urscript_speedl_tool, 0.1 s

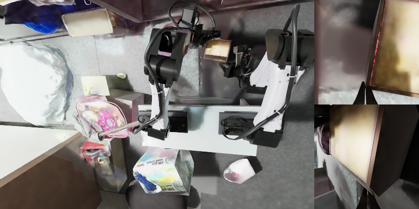R 82 896 -44, -70 66 29, 69 72 5, 0. L -10 893 83, 48 88 1, 5 -1 -100, 0. Camera 958, -26 92 -29, 96 28 0

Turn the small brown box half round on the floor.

speedl(in_tool([-0.004, 0.000, -0.002, 0.00, 0.00, 0.00]), a=5) # right
rq_move(254) # right
speedl(in_tool([-0.003, 0.002, 0.001, 0.00, 0.00, 0.00]), a=5) # left
rq_move(255) # left
